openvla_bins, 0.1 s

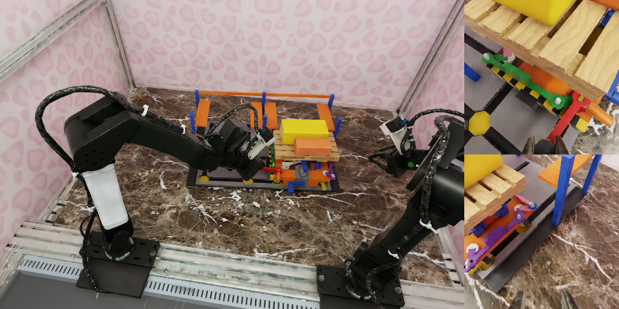R 415 4 822, -50 -9 86, 79 -45 42, 30. L 83 27 859, 65 14 75, 52 64 -57, 17. Camera 746, 0 -67 -74

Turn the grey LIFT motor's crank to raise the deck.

128 128 128 128 128 128 82 128 128 128 128 128 128 32
